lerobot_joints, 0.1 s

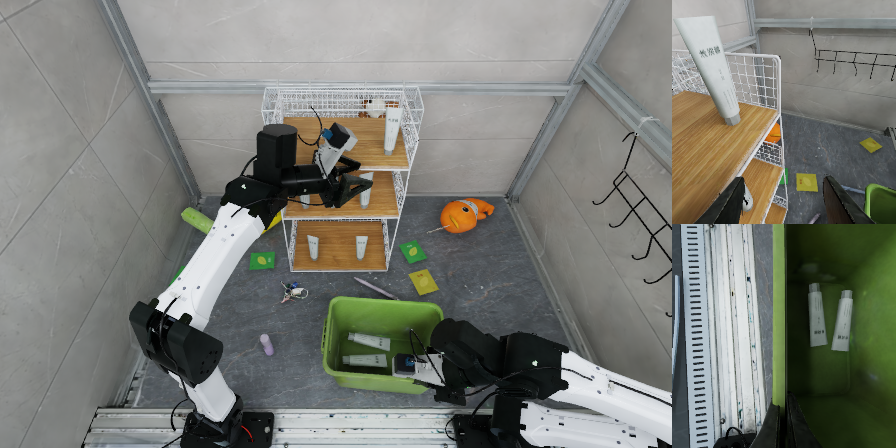R joints 66 48 46 -58 -6 -19, 70 -104 160, 11 50 -86, 99 -8 8, 3. L joints -24 97 108 -29 43 15, 383 15 432, 36 -91 -22, -93 -36 -4, 55. Camera -129 59 883, 65 1 -76, 1 -100 0
{"right_j1.pos": 65.6, "right_j2.pos": 47.8, "right_j3.pos": 45.8, "right_j4.pos": -57.9, "right_j5.pos": -5.9, "right_j6.pos": -19.5, "right_grip.pos": 3, "left_j1.pos": -23.9, "left_j2.pos": 96.9, "left_j3.pos": 107.8, "left_j4.pos": -29.1, "left_j5.pos": 42.9, "left_j6.pos": 15.1, "left_grip.pos": 62}

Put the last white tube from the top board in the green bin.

{"right_j1.pos": 65.6, "right_j2.pos": 47.8, "right_j3.pos": 45.8, "right_j4.pos": -57.9, "right_j5.pos": -5.9, "right_j6.pos": -19.5, "right_grip.pos": 0, "left_j1.pos": -21.8, "left_j2.pos": 100.6, "left_j3.pos": 109.9, "left_j4.pos": -11.7, "left_j5.pos": 45.0, "left_j6.pos": 3.6, "left_grip.pos": 63}
